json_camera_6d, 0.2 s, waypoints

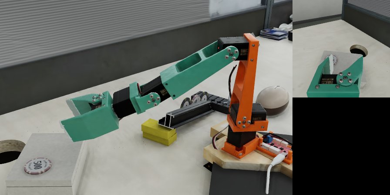R -113 38 529, -92 36 12, -7 -48 87, 45. Camera 352, -1 -91 -42
{"arm": {"position": [-0.113, 0.038, 0.529], "rotation": [-0.376, -0.799, -0.469, -0.074, -0.479, 0.875], "gripper": 0.045}}

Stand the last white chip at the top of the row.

{"arm": {"position": [-0.131, 0.054, 0.517], "rotation": [-0.258, -0.847, -0.465, -0.117, -0.450, 0.885], "gripper": 0.044}}
